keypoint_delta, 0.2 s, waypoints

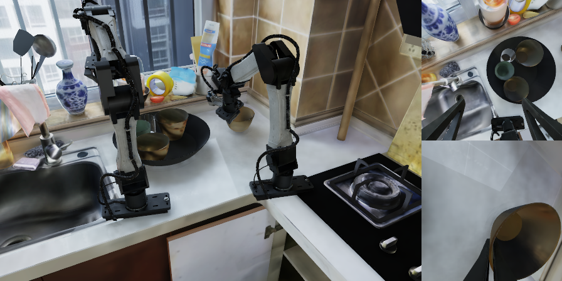R 76 646 1175, 3 91 41, 65 -33 68, 5. L -317 395 994, -8 88 46, 100 5 7, 93. Camera 898, 0 53 85, 100 0 0

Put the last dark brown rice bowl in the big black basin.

R498475497503497505496500498 L500500500505500500496500500
